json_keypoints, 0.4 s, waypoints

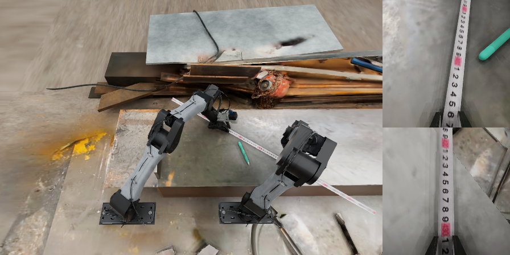R 174 -486 14, -34 -50 -80, -83 56 0, 15. L 374 -193 14, -32 -70 -64, -91 41 0, 18. Camera -97 -7 871, 49 -1 -87, -1 -100 1
{"right": {"points": [214.7, -426.1, 109.8, 188.4, -496.2, 14.4, 159.5, -476.6, 14.3]}, "left": {"points": [412.3, -108.8, 90.1, 356.5, -185.1, 13.8, 391.2, -200.9, 13.8]}}

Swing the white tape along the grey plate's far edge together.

{"right": {"points": [221.7, -433.5, 135.7, 189.9, -494.6, 36.9, 173.4, -483.4, 37.3]}, "left": {"points": [412.3, -110.2, 86.9, 358.3, -187.2, 10.4, 390.6, -201.2, 9.6]}}
